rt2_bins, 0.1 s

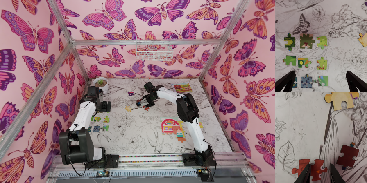R 409 19 24, 6 36 -93, 86 45 23, 35. L 320 332 141, 42 0 -91, 0 -100 0, 92. Camera -137 90 879, 63 -1 -77, -2 -100 0

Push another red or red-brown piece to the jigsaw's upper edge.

0 127 127 128 128 128 128 157 128 128 128 128 128 128 0
